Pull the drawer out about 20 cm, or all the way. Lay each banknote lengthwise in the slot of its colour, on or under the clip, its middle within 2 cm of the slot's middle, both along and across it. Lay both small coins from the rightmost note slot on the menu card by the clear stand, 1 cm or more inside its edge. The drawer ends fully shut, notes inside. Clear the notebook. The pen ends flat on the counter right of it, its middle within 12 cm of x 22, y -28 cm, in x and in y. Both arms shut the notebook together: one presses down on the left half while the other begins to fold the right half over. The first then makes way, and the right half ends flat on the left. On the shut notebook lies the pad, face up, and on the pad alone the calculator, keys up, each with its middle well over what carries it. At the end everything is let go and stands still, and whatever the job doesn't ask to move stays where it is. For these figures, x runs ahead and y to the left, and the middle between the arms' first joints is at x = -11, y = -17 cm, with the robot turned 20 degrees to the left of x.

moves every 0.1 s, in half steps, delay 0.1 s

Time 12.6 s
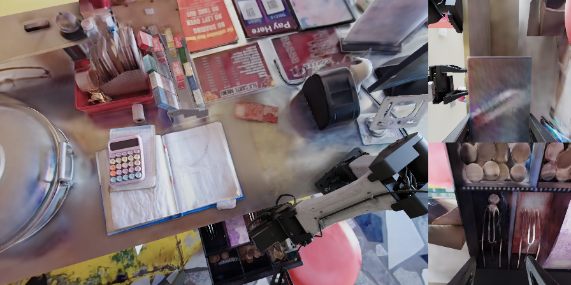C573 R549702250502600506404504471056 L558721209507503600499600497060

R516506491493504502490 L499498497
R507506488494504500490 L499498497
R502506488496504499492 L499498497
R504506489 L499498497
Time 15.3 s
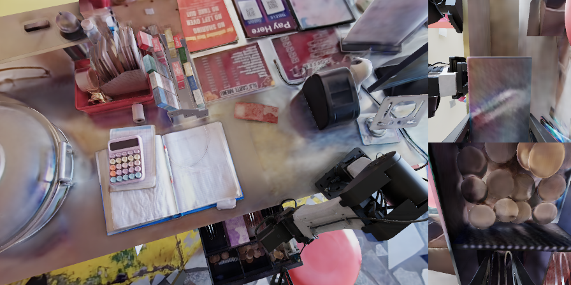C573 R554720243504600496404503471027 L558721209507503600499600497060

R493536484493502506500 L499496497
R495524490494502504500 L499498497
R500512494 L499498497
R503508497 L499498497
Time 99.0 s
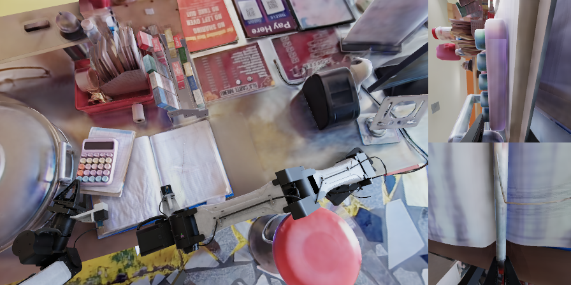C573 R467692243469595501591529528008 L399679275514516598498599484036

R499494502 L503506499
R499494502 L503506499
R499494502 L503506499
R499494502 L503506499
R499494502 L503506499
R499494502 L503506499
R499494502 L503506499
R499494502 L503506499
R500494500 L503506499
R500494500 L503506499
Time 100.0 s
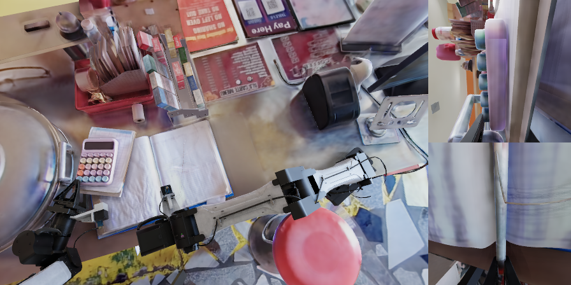C573 R467692243469595501591529529008 L399679275514516598498599484036

R499494502 L503506499
R500494500 L503506499
R500494500 L503506499
R500494500 L503506499
R500494500 L503506499
R499494502 L503506499
R502492501 L503506499
R504486501 L503506499
R510466502 L503506499
R516446502 L503506499
R537432521501500498492 L503506499
R555430541502500494492 L503506499
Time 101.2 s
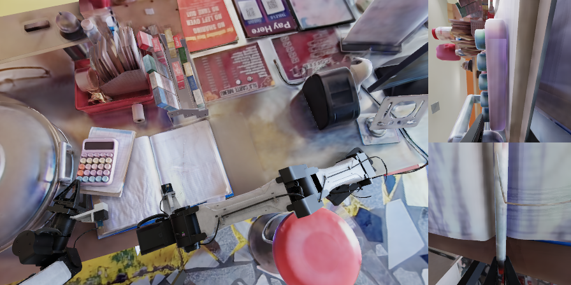C573 R468688244469595501591529528008 L399679275514516598498599484036

R575436568504500491492 L503506499
R581442585504498491492 L503506499
R588452594504496489492 L503506499
R587456592504492489492 L503506499
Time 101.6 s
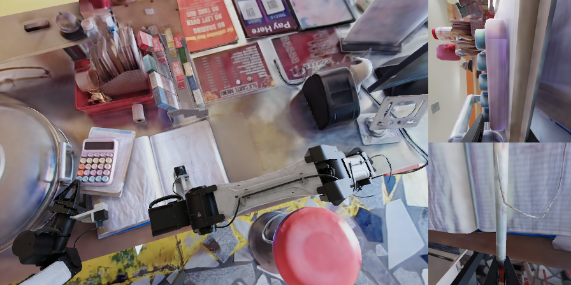C573 R480677256473596503593525526008 L399679275514516598498599484036

R584466588502490488492 L504502495
R585474586503490486492 L506498490501498498490
R586486589503490486492 L513488477503498499490
R586492589504490484492 L519474467507498498490
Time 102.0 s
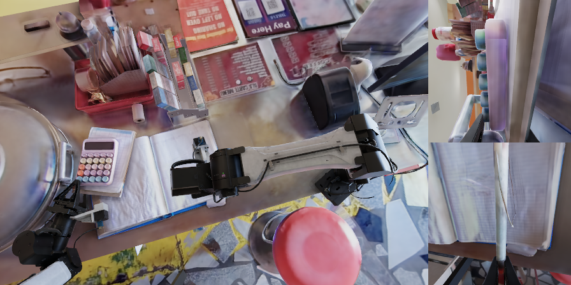C573 R494669274478597505595520525008 L399678275514516598498599484036

R585500591501488486492 L524462456510498497490
R581506589501488486492 L523452451513498499490
R581510589501486486492 L528440449516498498490
R579512590503486486492 L534428451518498498490
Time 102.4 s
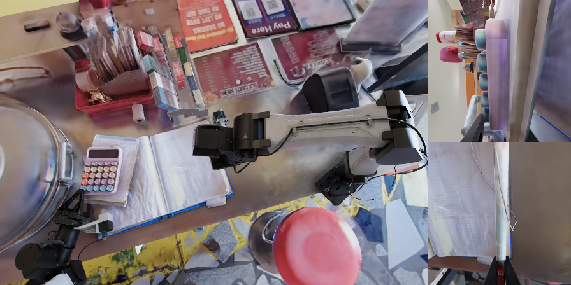C573 R508668291484598507596514524008 L405677267515517597500599483035

R579512590501486486492 L545414455522496500490
R579512590501486486492 L555400459525494501490
R576510592501486487492 L564390469528492505490
R579512590501484487492 L566382478532490506490
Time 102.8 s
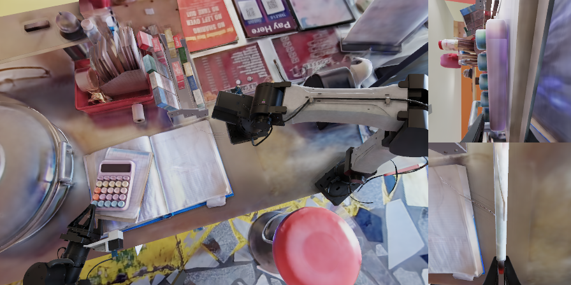C573 R521668309490599509597508524008 L417676256519520596503598479035

R577512588501484487492 L566380496536484507490
R576514587501484486492 L563380509536478506490
R555534562501484487492 L565384525538474502490
R541554539500484489492 L569386533539470498490
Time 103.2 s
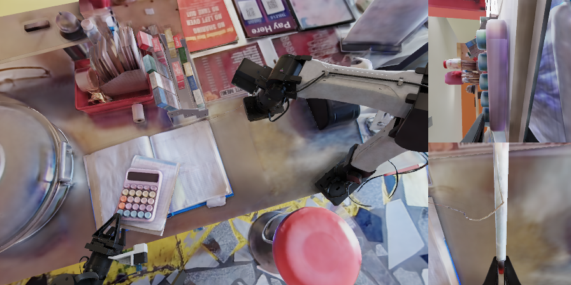C573 R534669326494599510597503524008 L437672251526522594497598478035

R521574517500484494492 L566388540539466494490
R505586508501486496492 L563384544541462488490
R497582503502490501492 L552370548547456484490
R495578502502494501492 L557376548546456481490
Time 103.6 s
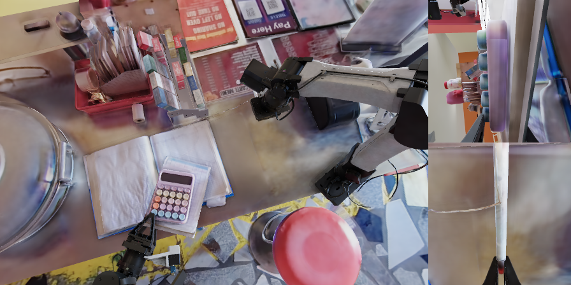C573 R541679328498600509596500528008 L460673251529526592489597477034

R496566494 L562382545545456477490
R497556486 L567388548542458474490
R497548480 L568394546542458469490
R499542476 L567398543542456465490
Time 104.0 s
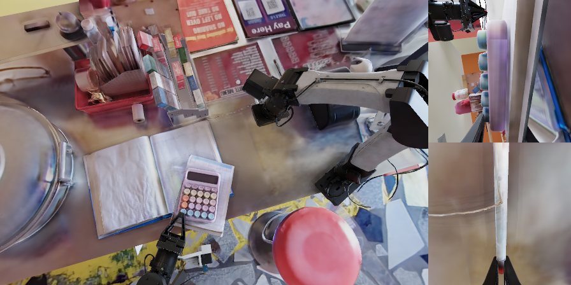C573 R543687327497600509596500529008 L481672251528525593481596480034

R495532479 L569402537539456459490
R494524483 L574406535539458455490
R490516492502498501522 L578412530535460454490
R490510494502498501522 L584420526534462451490
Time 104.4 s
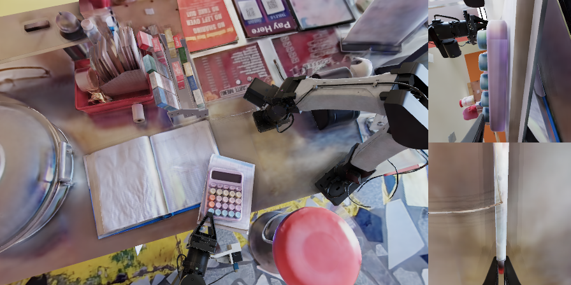C573 R544691324498600508595500530010 L500674251524523594476596483034

R489508496502498501518 L590426522530464451490
R491508495 L593432519528466451490
R493508495 L590442518524468449490
R494506493 L585450514521470450490
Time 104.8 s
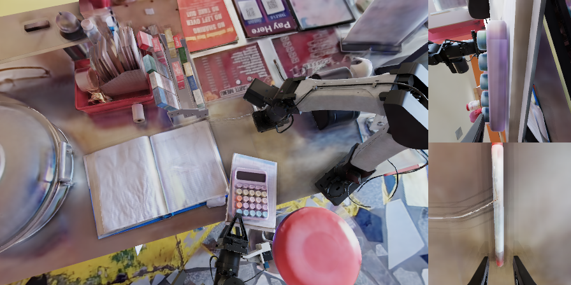C573 R543691324497600509595501530029 L519676251522518596476596488034

R495500496 L566466513518472449490
R499492497 L553482512514474452490
R500460500 L532502510512476453490
R500428500 L520518510510478457490
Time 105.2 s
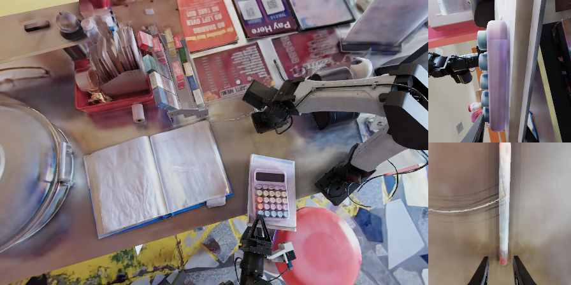C573 R543691323497600509595500531029 L534679250519513597480598491034

R498386506495500509500 L505522508509480461490
R499360508489498517500 L499526508507482466490
R509346505478498524500 L491524507505484472490
R514344501469494529500 L488526508502486477490
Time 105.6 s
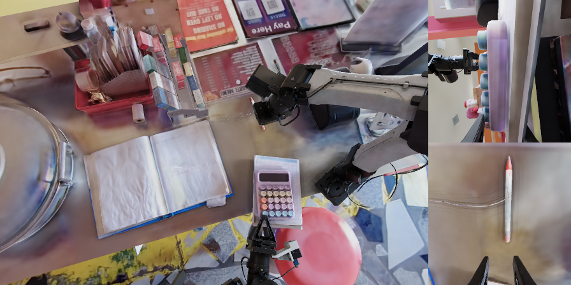C573 R541674326489599510595508530029 L537684250517508598490599493034

R516358493465490529500 L486522509501488481490
R513372484463488529500 L486520509500488483490
R509406476468486522500 L486516509499488485490
R505432472473486515500 L486514509499488487490
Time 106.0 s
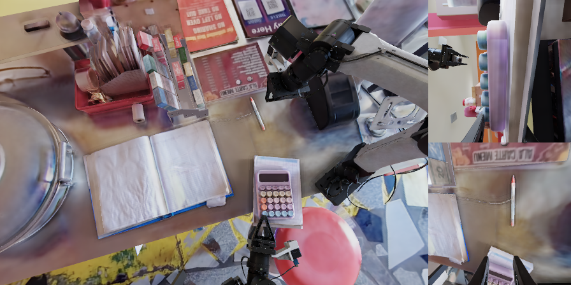C573 R542651331473596501593526527029 L538686250517506598493600495034

R503466471479488509500 L486512509499488487490
R500484477485490505500 L484512509499488487490
R499494485488494504500 L484512509499488487490
R497494492492496503500 L484512509499488487490
